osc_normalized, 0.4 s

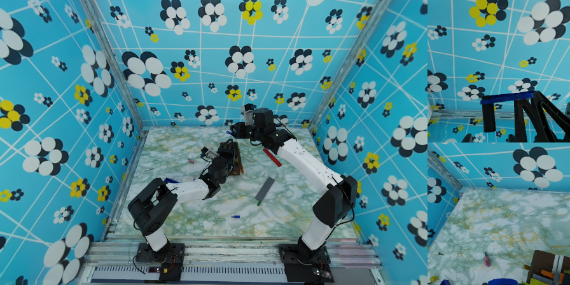R 450 -15 312, 67 59 -45, 40 -80 -45, 21. L 397 3 266, 96 -29 5, -3 9 100, 27. Camera -118 69 883, 64 1 -77, 1 -100 -1

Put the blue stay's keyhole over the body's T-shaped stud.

[0.008, 0.030, -0.097, 0.006, -0.015, -0.004, 0.64, 0.017, -0.003, 0.001, 0.000, 0.000, 0.000, 0.40]
